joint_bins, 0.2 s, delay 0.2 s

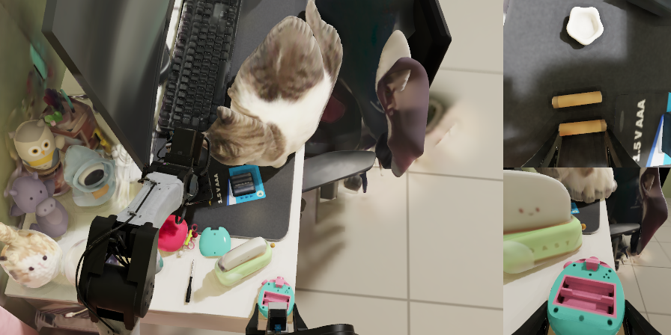R joints 91 115 33 -29 71 112, 158 -51 13, 95 -11 -30, -12 -99 0, 69. L joints -18 117 76 -30 -3 -23, 426 97 20, 33 -6 -94, 7 -99 9, 44. Camera -115 27 1219, 43 -5 -90, -11 -99 0

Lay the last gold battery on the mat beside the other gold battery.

128 128 128 128 128 128 170 128 130 133 124 128 128 158
